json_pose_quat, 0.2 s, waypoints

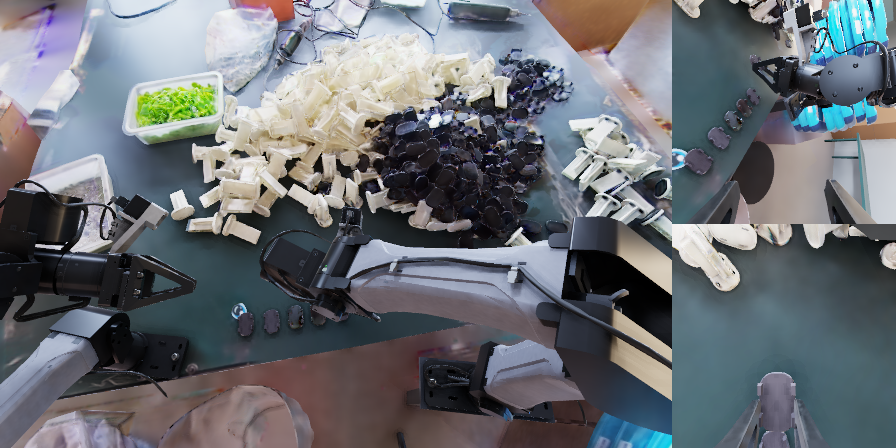R 169 -66 58, 51 -2 -86, -7 -100 -2, 27. L 82 155 184, 10 -91 -39, -34 -40 85, 62. Camera -50 -91 632, 48 8 -87, 9 -99 -4
{"right": {"position": [0.169, -0.066, 0.058], "rotation": [0.002, 0.963, -0.038, 0.265], "gripper": 0.027}, "left": {"position": [0.082, 0.155, 0.184], "rotation": [0.534, 0.826, -0.117, 0.137], "gripper": 0.062}}

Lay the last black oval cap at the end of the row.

{"right": {"position": [0.143, -0.086, 0.066], "rotation": [-0.029, 0.964, 0.047, 0.259], "gripper": 0.017}, "left": {"rotation": [0.533, 0.827, -0.116, 0.136], "gripper": 0.063}}
